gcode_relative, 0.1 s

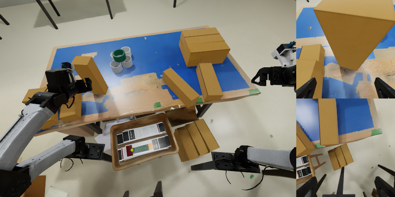R 278 -442 308, 47 -1 -88, -1 -100 1, 95. L 308 417 224, 80 19 -57, 22 -98 -1, 95. Camera -82 1 720, 52 8 -85, 7 -100 -5

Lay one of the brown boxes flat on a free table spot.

T2 G91 G1 X1.3 Y-1.1 Z-2.0 A0.1 B-0.1 C0.0 S94.6
